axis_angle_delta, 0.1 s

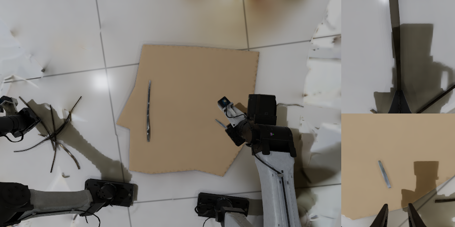R 331 -220 83, -2 1 -100, 69 -72 -2, 29. L 254 550 13, -1 1 -100, 70 -72 -1, 2. Camera 397 -13 746, -8 4 -100, 11 -99 -5

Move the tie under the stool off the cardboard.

right position: -0.5 2.2 0.6; rotation: -0.03 -0.04 1.00 13.8; gripper: 2.9
left position: -0.1 -0.6 2.0; rotation: -0.91 0.41 0.01 1.2; gripper: 0.0
